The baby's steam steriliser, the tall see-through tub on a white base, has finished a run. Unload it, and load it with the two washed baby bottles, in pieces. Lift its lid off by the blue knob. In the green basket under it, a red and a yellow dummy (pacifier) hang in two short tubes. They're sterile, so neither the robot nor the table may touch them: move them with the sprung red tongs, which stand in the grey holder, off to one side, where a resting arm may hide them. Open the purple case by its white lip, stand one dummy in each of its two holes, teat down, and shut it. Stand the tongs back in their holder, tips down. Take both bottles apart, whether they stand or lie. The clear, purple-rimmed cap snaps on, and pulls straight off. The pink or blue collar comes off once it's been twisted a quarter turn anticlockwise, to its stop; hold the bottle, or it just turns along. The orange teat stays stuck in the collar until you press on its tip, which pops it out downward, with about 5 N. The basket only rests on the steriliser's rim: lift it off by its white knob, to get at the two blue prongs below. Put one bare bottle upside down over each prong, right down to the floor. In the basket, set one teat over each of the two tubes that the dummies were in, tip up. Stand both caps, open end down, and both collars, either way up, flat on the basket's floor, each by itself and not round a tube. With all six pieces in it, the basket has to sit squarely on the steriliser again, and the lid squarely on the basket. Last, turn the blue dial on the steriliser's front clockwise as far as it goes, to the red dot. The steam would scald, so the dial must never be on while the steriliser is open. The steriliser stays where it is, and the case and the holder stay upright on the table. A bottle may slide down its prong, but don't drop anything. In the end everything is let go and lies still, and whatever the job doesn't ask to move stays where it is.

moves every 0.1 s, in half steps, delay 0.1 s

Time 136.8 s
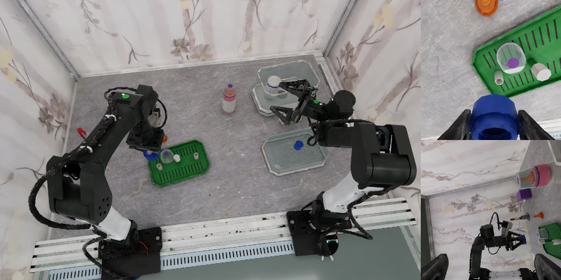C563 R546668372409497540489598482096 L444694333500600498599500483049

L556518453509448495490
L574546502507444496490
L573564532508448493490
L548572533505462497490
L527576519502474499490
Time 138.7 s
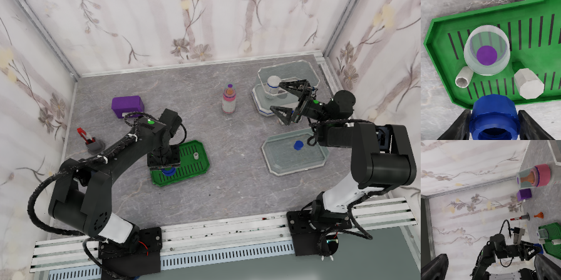C563 R546668372409497540489598482096 L456709330500600500599500513049

L503526505
L502528503
L504524507
L504528507
L503520505
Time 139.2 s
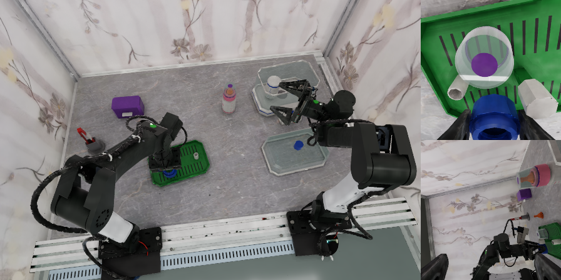C563 R546668372409497540489598482096 L456715330501600501599499513049

L502514503502500499490
L501512502
L499516498498500501490
L498520497
L498520497
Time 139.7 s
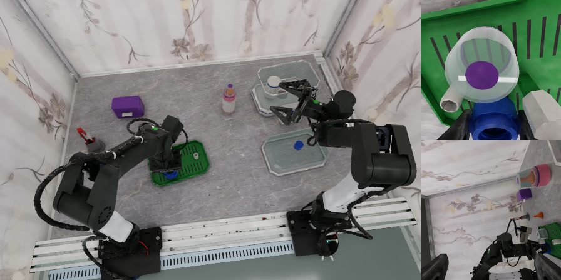C563 R546668372409497540489598482096 L456718330501600500599499513049

L498514497
L500506500
hold
hold
hold
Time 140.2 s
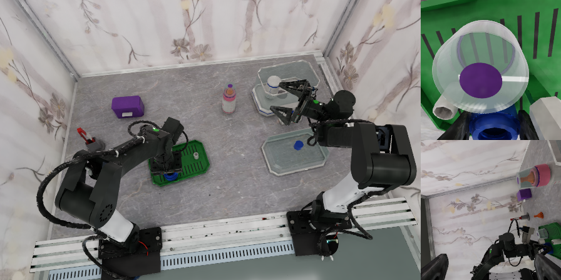C563 R546668372409497540489598482096 L456719329501600500599500513049

L500502500500500500514
L501502502500500500507
hold
hold
hold
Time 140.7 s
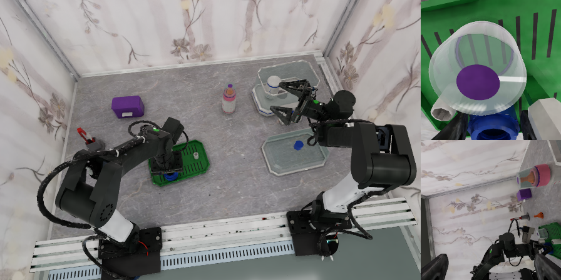C563 R546668372409497540489598482096 L457719329501600500599499513056

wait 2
L497474499
L497450499
L497422499
L496398497500500500500
L493374492
L489362485
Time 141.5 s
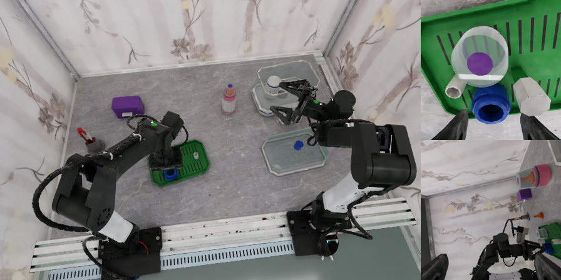C563 R546668372409497540489598482096 L457708331501600501599499513056

L482388513497512502500
L472422541497524502500
L460470575497532502478
L455508596496536505478
L457524607497540504488
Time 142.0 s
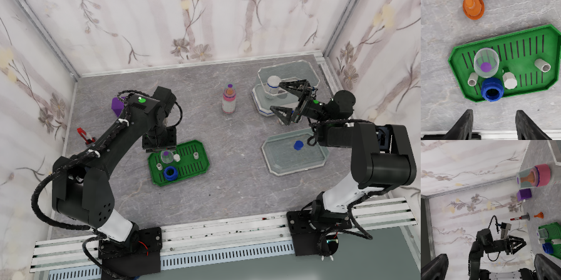C563 R546668372409497540489598482096 L455695341502600502600498506040

L462522616501540502500
L465522618504536500500
L466524615506532499500
L475538578504524500500
L483548547503516501500
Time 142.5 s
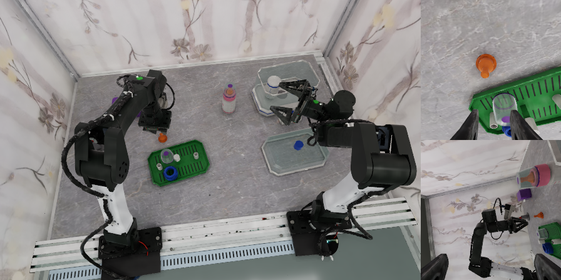C563 R546668372409497540489598482096 L447705364501600499599499488034

L489532522503512501500
L493514513504508500500
L491502509504504500500
L491500505
L490498503
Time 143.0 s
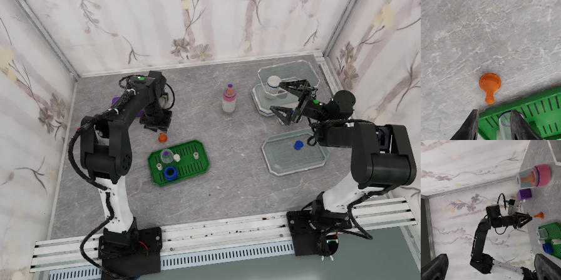C563 R546668372409497540489598482096 L447709366501600499599499484034

L492498502
L492496502
L494496501
L497496502
L498496501
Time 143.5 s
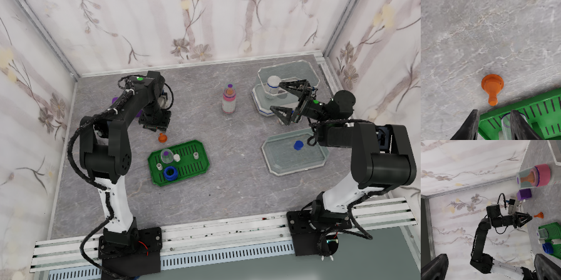C563 R546668372409497540489598482096 L446709366501600499599499483034

L500496500
L500496500
L500496500
L500496500
L500496500
L500496500
L500496500
L500496500
L500496500
L500496500
hold
hold
L500496500
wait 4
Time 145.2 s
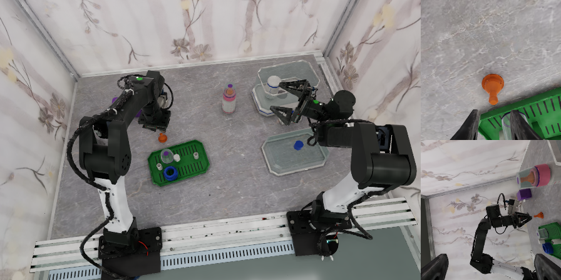C563 R546668372408497540489598482096 L446709366501600500599499483034

hold
L501514502
L500524504503500501500
L501530506
L500524509
L502520512
L502522508
L501526502
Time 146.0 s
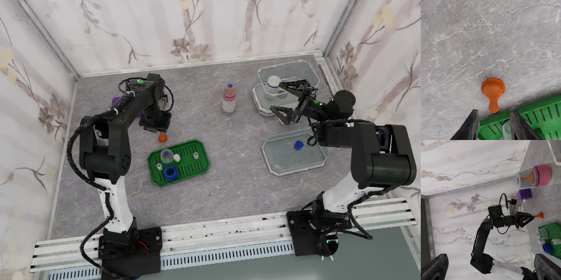C563 R546668372408497540489598482096 L446712366501600501599499483034

L500528500498500501500
L502526503
L502522503
L501522502
L501518502
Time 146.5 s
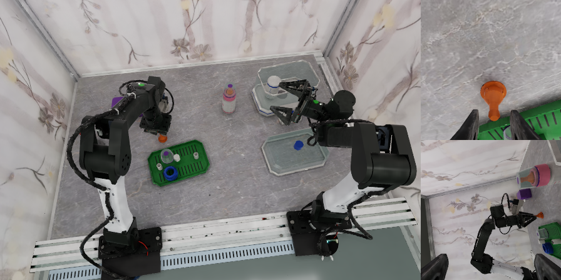C563 R546668372408497540489598482096 L446715365501600501599499483034

L502516503
L502514503
L501514502
L501514502
L500514500
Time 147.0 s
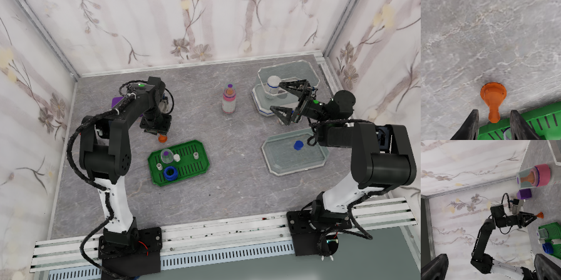C563 R546668372408497540489598482096 L446715366501600502599499483034

L500514500
L501512497
L502506499
hold
hold
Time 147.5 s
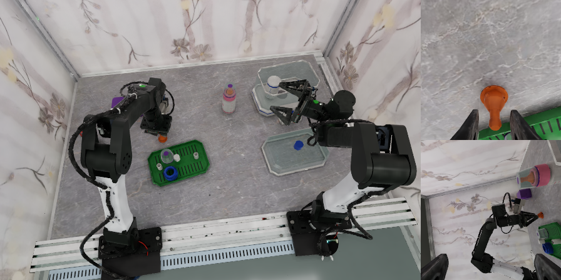C563 R546668372408497540489598482096 L446717366501600501599499483034

hold
L500500500498500501472
L500500500498500501472
L500498500500500500487
hold
hold
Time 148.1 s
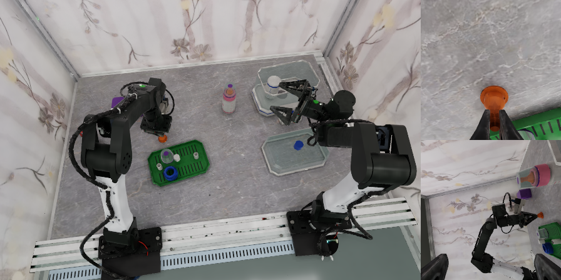C563 R546668372408497540489598482096 L445717366501600500599499483011

hold
L500470500
L500442500
L500398491
L499368478502502499490
L498360435506506499490
L496360399514508497490
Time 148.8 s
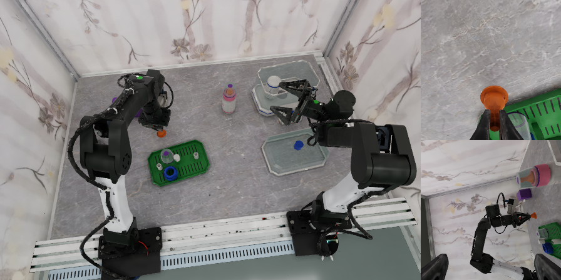C563 R546668372408497540489598482096 L446703366501600501599499483010

L500400374527510494490
L506444368535514492490
L510498380535516492490
L513524405538514490490
L513546445528510493490
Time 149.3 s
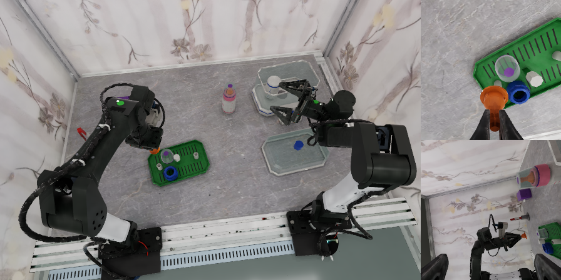C563 R546668372408497540489598482096 L445693339503599513598499478010

L509556472519508494490
L509536504516504496490
L507514517516502496490
L510494522516502496490
L508490518514502497490
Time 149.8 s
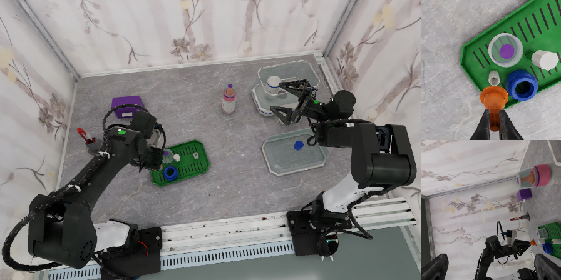C563 R546668372408497540489598482096 L445702331505598518597500475010

L507492512511502496490
L505492509510502497490
L504494507508502498490
L504496503
hold
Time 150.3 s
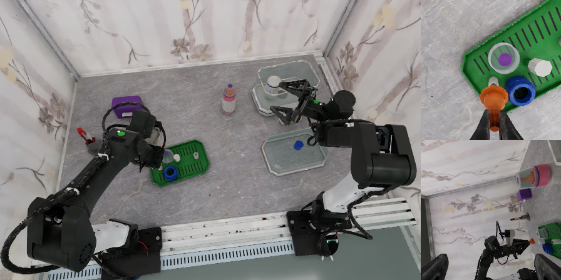C563 R546668372408497540489598482096 L446701333506597522597500474010

hold
hold
hold
L499508503
L500514504
L501520506
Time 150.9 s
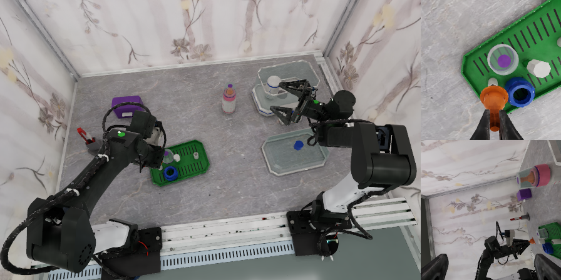C563 R546668372408497540489598482096 L446702333507597523597500474010

L500522504
L500524504
L498526501
L498524501494502501490
L498518501
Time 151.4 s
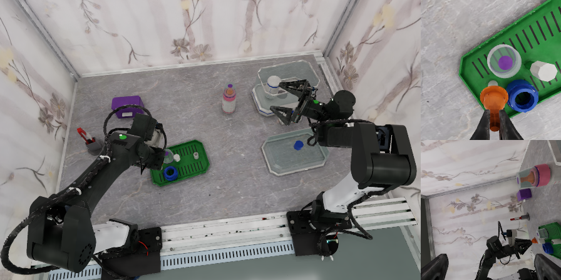C563 R546668372408497540489598482096 L446705333507597523597500474010

L499514503
L499508503
L499508503
L498508501
L498508501
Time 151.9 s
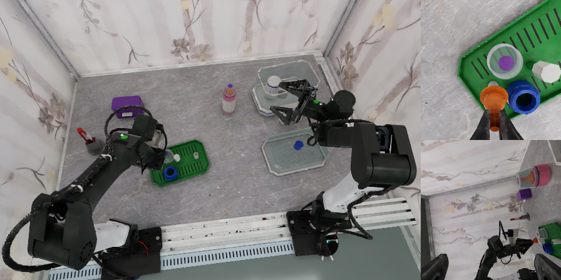C563 R546668372408497540489598482096 L446706333506597522596500473010

L498506501
hold
hold
hold
hold
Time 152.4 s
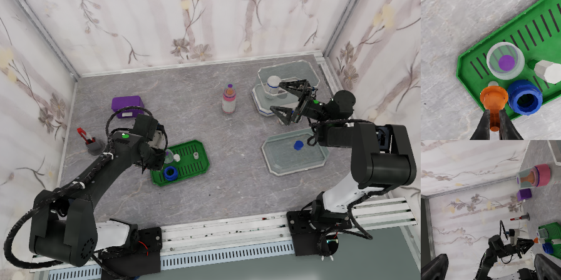C563 R546668372408497540489598482096 L446707333506598521596500472010

L501504502
L500510500496498500490
L501512497
L501516497492498502490
L500514500494498501490
L500514500494498501490
L501506502
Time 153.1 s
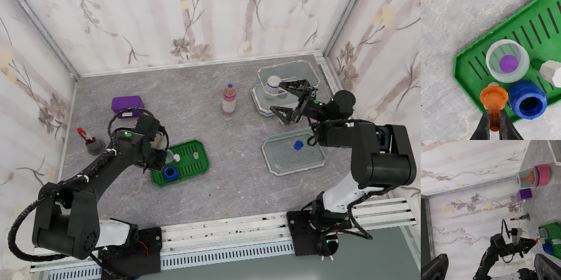C563 R546668372408497540489598482096 L446710333505598517596500473010

hold
hold
hold
hold
hold
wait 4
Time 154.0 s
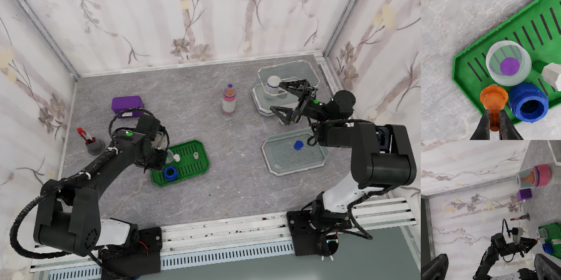C563 R546668372408497540489598482096 L446710333505598517596500473010

hold
hold
L499500498498500501518
L499500498500500500518
L500500500500500500515
hold
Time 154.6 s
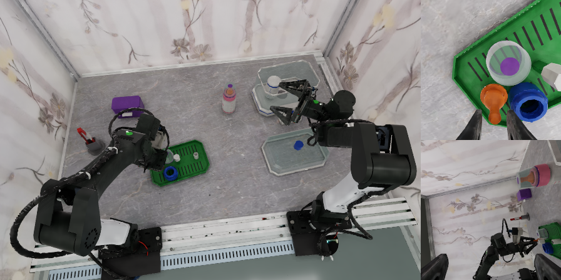C563 R546668372408497540489598482096 L446710333505599516596500473027

hold
hold
L499474498
L499448498
L505418513506504499500
L513402523513506495500
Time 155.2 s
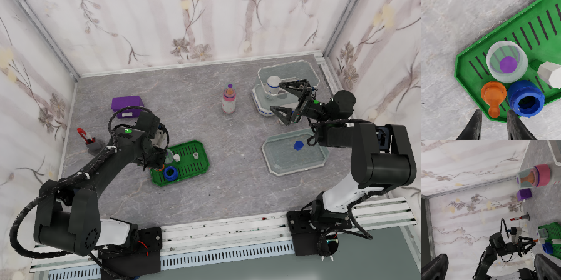C563 R546668372408497540489598482096 L446704334505599517596500473027

L525394541520512491500
L535394554524518486500
L541392569532522484540
L546392577534524483540
L548396581534524483529
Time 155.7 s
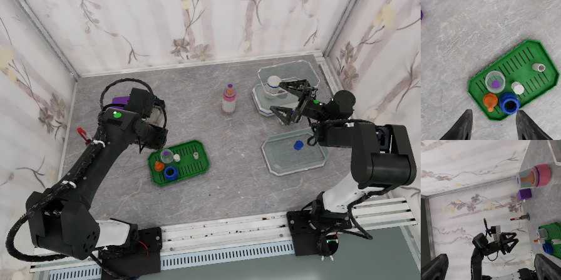C563 R546668372408497540489598482096 L452682347514593535594498467067

L549396587536522482509
L549394587539522483505
L549388592540522482500
L550382598545522482500
L551378602547520481500
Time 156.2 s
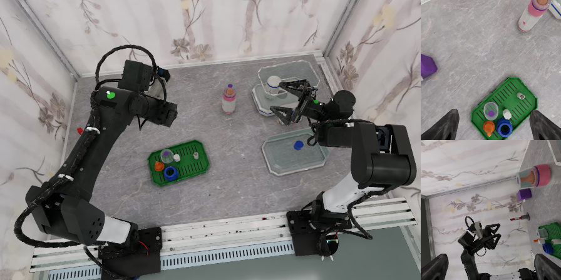C563 R546668372408497540489598482096 L461662363528582550590497456075

L563390604547520481500
L577400608545518482500
L597442604538514486500
L612476598530510488500
L622512583522506490500
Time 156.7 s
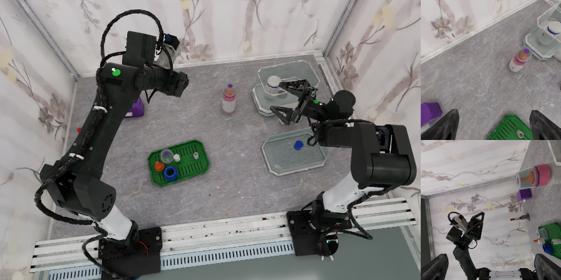C563 R546668372408497540489598482096 L475651381539569561585498448075

L618526578518500492500
L612528577518496492500
L611524580519496494500
L611520580520496491500
L613520579520496491500
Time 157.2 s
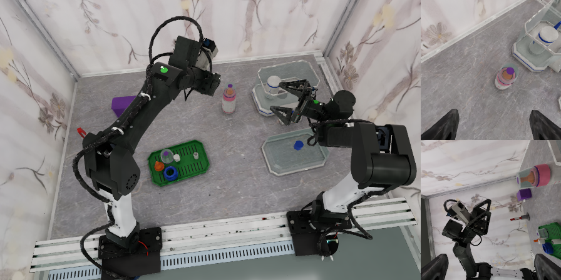C563 R546668372408497540489598482096 L496665390540570559584498445075

L599528570520496491500
L587532566520498491500
L556544547517498493500
L531548535514496492500
L516522525514496492500
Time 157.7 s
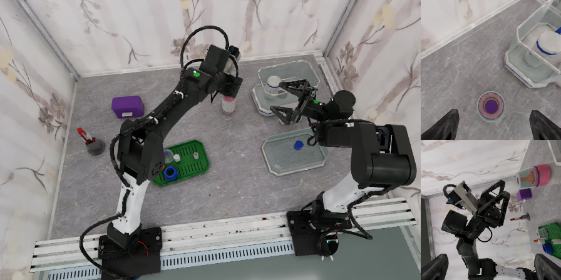C563 R546668372408497540489598482096 L513679398541569559583498444075

L510504522514498492500
L510484522515498494500
L511482519515498494500
L509488516511498496500
L506488515511500496500
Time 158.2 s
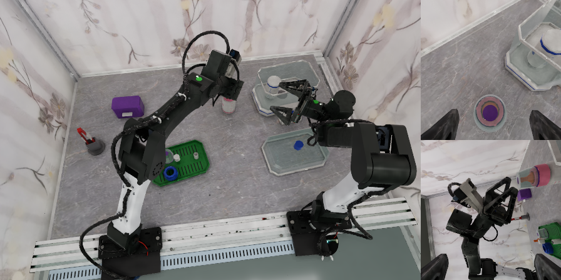C563 R546668372408497540489598482096 L513682399542568561583498445075

L505490513509500495500
L505494509507500496500
L506494506
L502494503
L501496502
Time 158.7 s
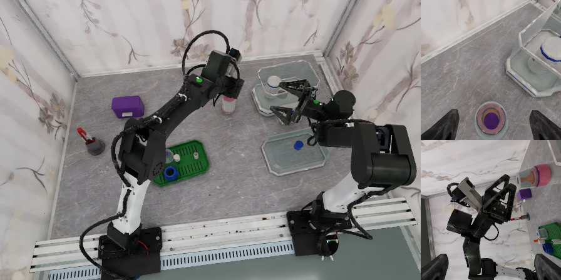C563 R546668372408497540489598482096 L514681401543564564584499445075

hold
hold
hold
L499518503502500499500
L499538507503500498500
L499554507
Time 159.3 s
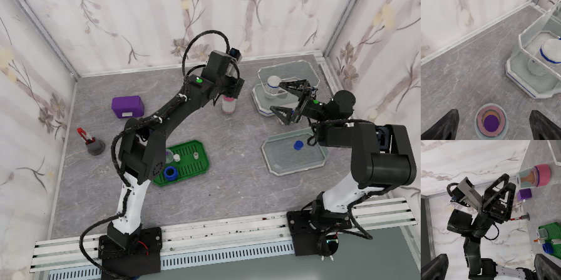C563 R546668372408497540489598482096 L514684401543564564584499445075

L502550508
L503538510
L503536510504500500500
L501534506
L500532504
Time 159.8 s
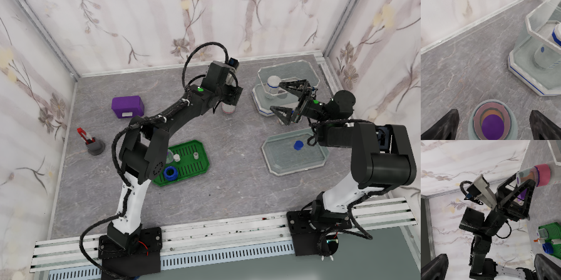C563 R546668372408497540489598482096 L514691401543563565584499445075

L501530502498500501500
L501526502
L501526502
L500528500
L500528500
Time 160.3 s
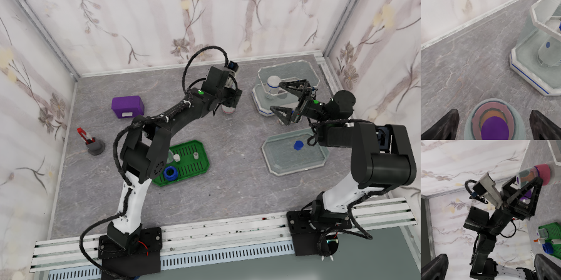C563 R546668372408497540489598482096 L514695401543563565584499445075

L500524500
L501518502
L501514502
L500514500
L500514500
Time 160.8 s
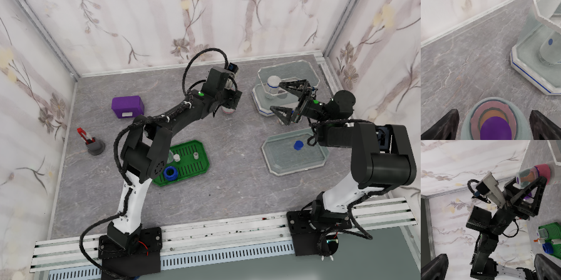C563 R546668372408497540489598482096 L514697401543563565584499445075

L500514500
L500510500
L500504500
hold
hold
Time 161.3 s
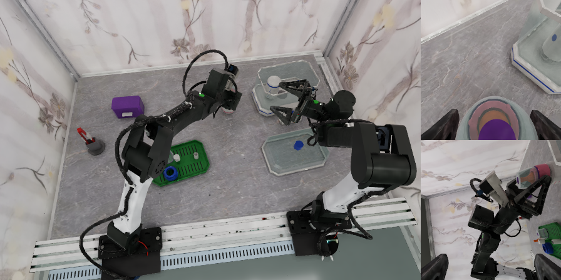C563 R546668372408497540489598482096 L514699401542564564584499445075

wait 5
L500498500501500502460
L500496500500500500460
L500498500500500500479
L502498499500500500488
L500498500498500501488
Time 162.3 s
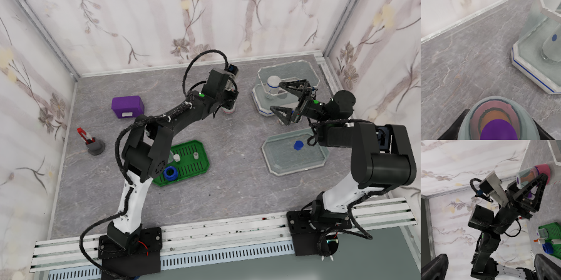C563 R546668372408497540489598482096 L514699401542564564584499446049

L500498500498500501488
L500472500
L500448500
L496414489499494482490
L495386480498490464490
L496364464499484436490
L496336456500478415490
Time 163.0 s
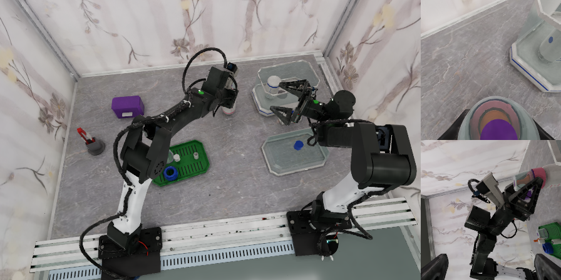C563 R546668372408497540489598482096 L513696399543566562585493449049

L496334456505476403490
L501340461508476399490
L502358458508478399490
L501370453506480400490
L499372450506480400490
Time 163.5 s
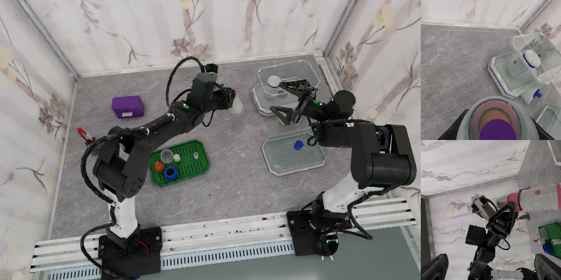C563 R546668372408497540489598482096 L509682387557545568579447469049

L498368448509480401490
L497362449510478400490
L495360446512478399490
L490366446511476402490
L483372445512476404490
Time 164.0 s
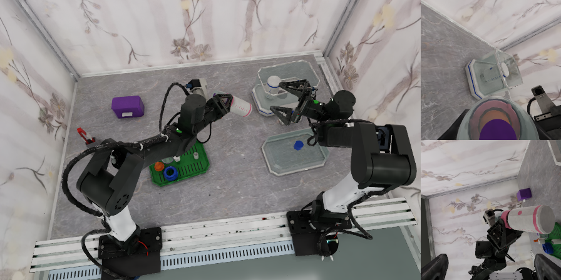C563 R546668372408497540489598482096 L508676376561522576550414485049

L486386451511480418490
L488398454511484430490
L488406470515490448490
L487414482515492462490
L488420491517494472490
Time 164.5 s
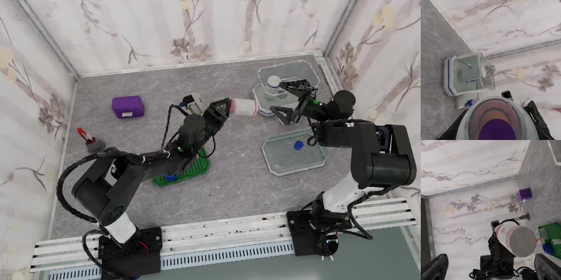C563 R546668372408497540489598482096 L508672369557507582524403491049

L491426491518496479490
L492430491517498481490
L493434488516500484490
L494440490514500485490
L498458492510502490490
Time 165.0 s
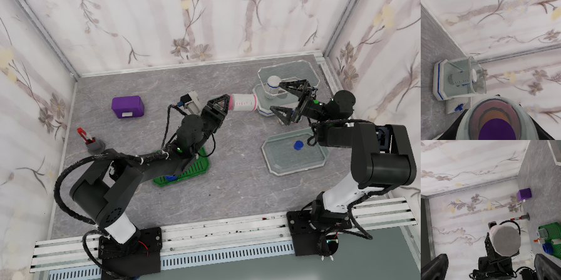C563 R546668372408497540489598482096 L506665369555498583517402487049

L500482496506502494490
hold
L502508499
L501508502
L501508502
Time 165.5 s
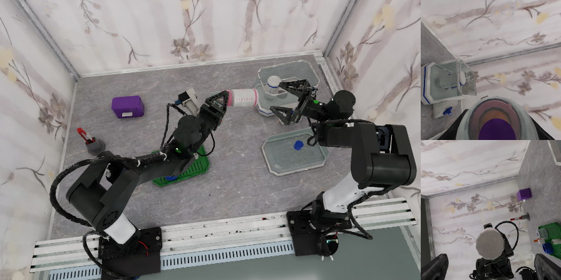C563 R546668372408497540489598482096 L506661368556494583514402483049

L501508502
L501508502
L501508502
L501508502
L503508501
L503506501
L503506501
L503506501
L503506501
L501506502
L501506502
L501506502
R478494498501498497500 L501506502
R457488497 L501506502
R436480497502498495500 L501504502
R435474498506502494500
R457476506506506494500
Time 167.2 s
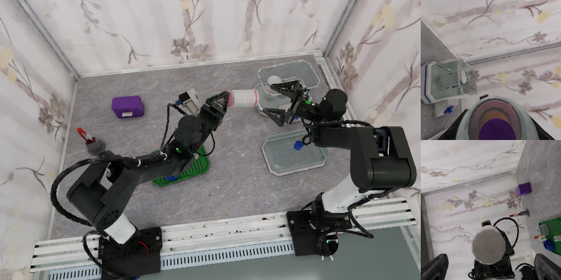C563 R536667370407498536491598480096 L506662368556494583514402484049

R466484510503508496500
R470488512501510497500
R466486510503508498500
R477482508506508499500
R484478509507506501500
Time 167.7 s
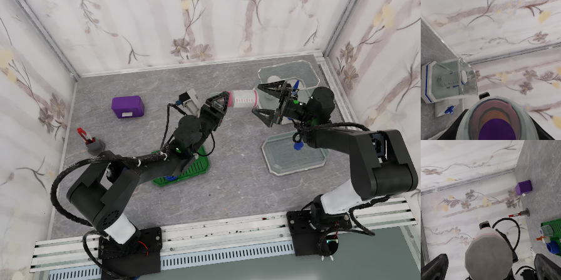C563 R529667369407501537492597478096 L506662368556495583515402484049

R488476507509506500500
R484474504509504500500
R483474503509502500500
R483474503509502500500
R485476502509502500500
